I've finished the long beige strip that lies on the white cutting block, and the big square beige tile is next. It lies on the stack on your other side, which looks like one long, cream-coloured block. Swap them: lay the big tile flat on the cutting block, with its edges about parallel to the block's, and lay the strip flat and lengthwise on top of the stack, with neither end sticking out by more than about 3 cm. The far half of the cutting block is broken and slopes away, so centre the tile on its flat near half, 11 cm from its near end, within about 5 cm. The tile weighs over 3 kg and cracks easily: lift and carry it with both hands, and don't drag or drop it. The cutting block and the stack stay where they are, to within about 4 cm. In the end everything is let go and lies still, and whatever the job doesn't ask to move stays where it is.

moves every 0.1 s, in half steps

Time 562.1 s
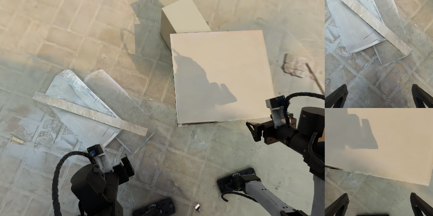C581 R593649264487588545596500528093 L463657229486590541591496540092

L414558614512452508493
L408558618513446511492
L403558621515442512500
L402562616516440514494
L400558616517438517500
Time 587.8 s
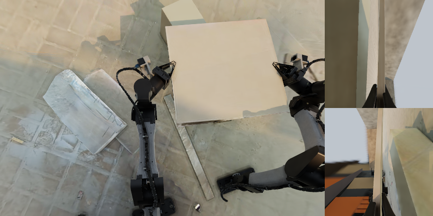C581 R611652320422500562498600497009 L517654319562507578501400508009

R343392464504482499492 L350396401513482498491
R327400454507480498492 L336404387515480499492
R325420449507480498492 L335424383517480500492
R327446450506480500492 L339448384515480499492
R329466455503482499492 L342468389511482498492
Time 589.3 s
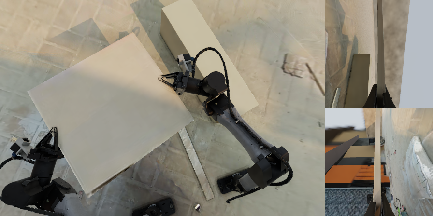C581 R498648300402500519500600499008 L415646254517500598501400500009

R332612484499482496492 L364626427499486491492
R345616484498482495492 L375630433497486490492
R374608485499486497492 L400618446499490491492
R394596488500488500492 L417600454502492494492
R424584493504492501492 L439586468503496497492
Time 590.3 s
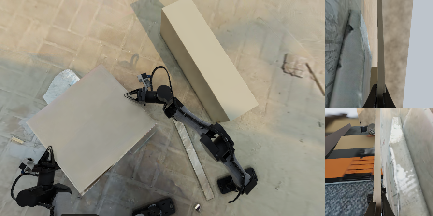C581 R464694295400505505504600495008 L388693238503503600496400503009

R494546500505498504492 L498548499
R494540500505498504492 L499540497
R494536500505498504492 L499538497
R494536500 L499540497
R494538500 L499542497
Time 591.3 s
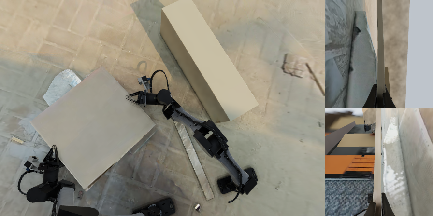C581 R463702295400498504498600500009 L387701238505499600502400499009

R498586499494500492514 L506592494496500486514
R498584499493502489508 L506588494496500488508
R498576499492502487521 L508578494494500487521
R499578497489502483512 L506578494492498476511
R499568497488502481519 L506568494490496473518
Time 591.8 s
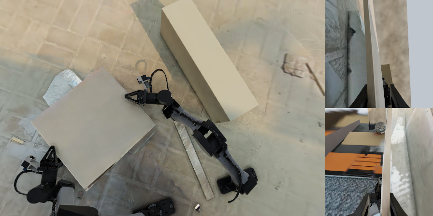C581 R463699295400493503493600503033 L387698238508497600512401496034

R499564497486502478511 L504564495489494464511
R499556497485502478510 L504554495490494463510
R499548497483502475505 L502546494489494460500
R499550497483502475500 L501550496489494460500
R499554497485502476500 L501552496489492460500
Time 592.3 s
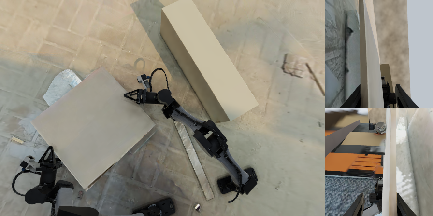C581 R463697295400493504494600503047 L388697238509497600511401496047

R501554498486502478500 L504552495489492464500
R501554496488502479500 L504554495490492467500
R501554496488502479500 L504554495490492469500
R501554496488502481500 L504554495492492470500
R501554496490502481500 L504552495491494471500
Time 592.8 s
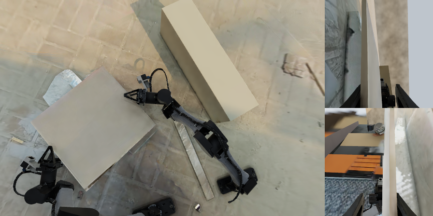C581 R463697295400495505495600502047 L387697238506498600508400497047

R501554496489500483500 L504552495493498472500
R501554496489500483500 L506552496492500474500
R501552496488498485500 L506550494492502474500
R501552496488498485500 L506550496492502474500
R501552496488498487500 L506550496493502476500
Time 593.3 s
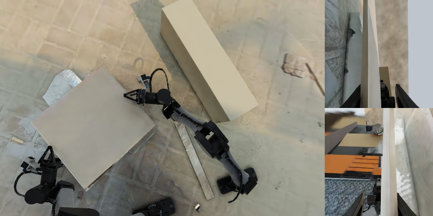C581 R463697295400497506497600503047 L387697238504498600507400498047

R501550496487498489500 L506548496493502478500
R503550497487498489500 L506548496495502479500
R503548499487498489500 L509544499494502481500
R503542499488500492500 L508538503495502483500
R502534501492500493500 L508534503496502486500
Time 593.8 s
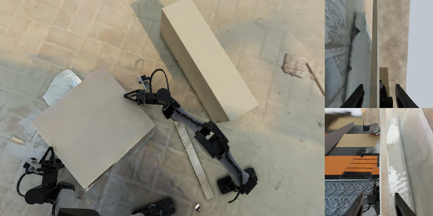C581 R463700295400501505501600500047 L387699237503500600500400500047

R502528501495500496500 L505526504499502491500
R502522501 L505522504499502496500
R502520501 L505520504
R502520501 L503510503
R502518501
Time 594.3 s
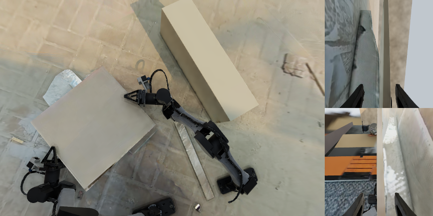C581 R463701295400502505502600499047 L387703237504500600496400501047

R501516503 L500496500
R501510503 L500496500
hold
R499494502
R499490502
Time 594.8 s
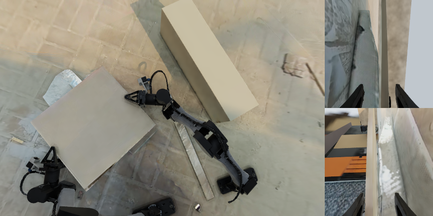C581 R463704295400503505503600497047 L387702237504500600498400500047

R499490502
R500490500
R498492499
R500492500
R499492502
R499494502
R500494500
R511492512500508500500 L488498492500494500500
R524490523500518500500 L479496482500486500500
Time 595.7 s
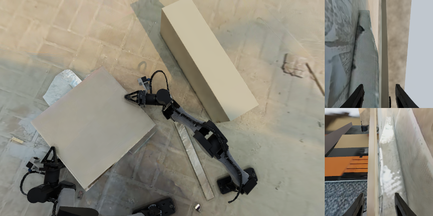C581 R463704295400503505503600497047 L387702237504500600498400500047

R547488540501532498500 L461492467500474500500
R569474556504542495500 L444488453500464500500
R599458550517542481500 L437464444500464500500
R620456538532538464500 L436438446501468503500
R629456518541530451506 L445410457501480504507
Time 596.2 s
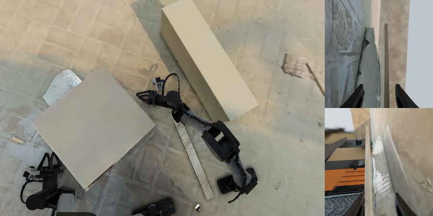C581 R480706299404515525515599499048 L380703229489501599494400501048

R624452503548522443506 L453386464500488506507
R623464492550518437506 L459382473502492507506
R626486485545518431500 L466390475501494509500
R628510467542516428500 L479422482500496506500
R630522455541516425500 L489448490
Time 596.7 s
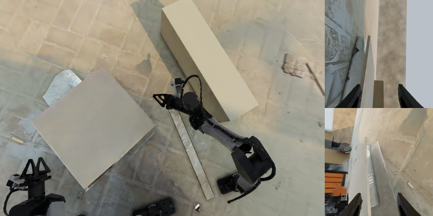C581 R502698295417536542548585521054 L373691225484501599495400500054

R629528433541516425505 L496460494
R626528419543514426505 L498458495500498506500
R620528404542514428506 L498454495501498509500
R607530389542512430500 L498454495501498509500
R595534379540510434505 L498456495501498509500
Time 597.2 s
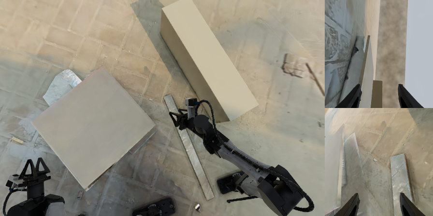C581 R524703276438554557578553534063 L373689225484501599494400501054

R594536376539512437500 L496468494501498509500
R590538377538512441500 L495484496
R589536379537514443500 L497500497
R583536389535516449500 L498504499
R583534398534518452505 L498504499
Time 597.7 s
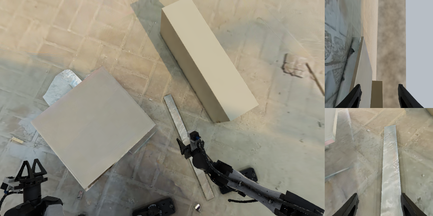C581 R534710246454557568588518544066 L373686225484500599498400500054

R577530425528520461505 L499504502
R572522447523522470500 L499504502
R562510481515522480500 L500504500
R551504499512518485500 L500504500
R544502509508516490500 L500504500
